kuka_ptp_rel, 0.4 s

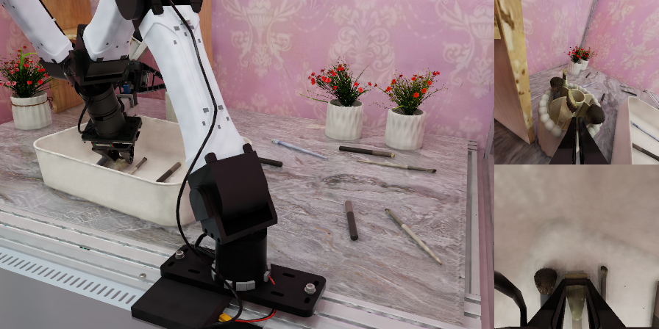R joints 62 124 84 -30 19 42, 275 87 17, 44 13 -89, 28 -96 0, 27. L joints -8 119 61 42 55 -4, 468 96 132, 42 -90 -16, -84 -45 30, 4. Camera -438 -509 378, 84 38 -39, 41 -91 0

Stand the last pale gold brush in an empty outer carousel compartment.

R: PTP_REL {A1 -2.02, A2 -5.45, A3 3.25, A4 -7.60, A5 -2.78, A6 -5.84}
R: GRIP(15.9)
L: PTP_REL {A1 -0.04, A2 0.00, A3 -0.04, A4 0.11, A5 -0.10, A6 0.31}
L: GRIP(4.8)
